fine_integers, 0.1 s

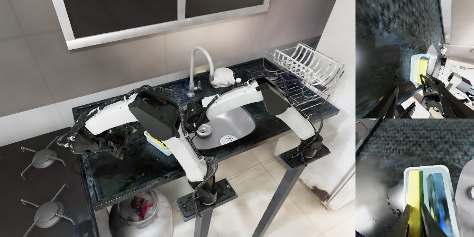R 286 280 62, 59 29 -76, 35 -93 -9, 18. L 286 404 110, 43 -64 -64, 34 -54 77, 75. Camera -346 503 794, 66 -31 -69, -42 -91 0
28593,28034,6222,-27308,-4418,-9824,1822,28551,40427,11019,21942,6405,3239,7542

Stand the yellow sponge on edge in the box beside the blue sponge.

28491,28498,5224,-27085,-4441,-9893,3418,28572,40449,11019,21955,6396,3255,7634
